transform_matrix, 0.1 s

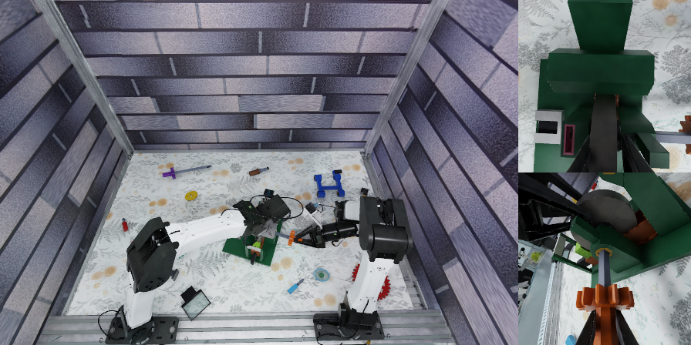R 258 -182 71, -4 93 -36, 67 -24 -70, 19. L 296 -57 108, 46 -11 -88, -29 -96 -3, 28. Camera -115 -36 903, 63 -1 -78, -2 -100 0
right matrix: 0.740 0.671 -0.043 0.258 0.272 -0.240 0.932 -0.182 0.615 -0.701 -0.360 0.071; gripper: 0.019
left matrix: 0.840 -0.289 0.460 0.296 -0.269 -0.957 -0.111 -0.057 0.472 -0.030 -0.881 0.108; gripper: 0.028

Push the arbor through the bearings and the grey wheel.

right matrix: 0.738 0.673 -0.035 0.262 0.262 -0.239 0.935 -0.174 0.621 -0.700 -0.353 0.070; gripper: 0.000
left matrix: 0.840 -0.290 0.460 0.296 -0.268 -0.957 -0.113 -0.057 0.472 -0.029 -0.881 0.108
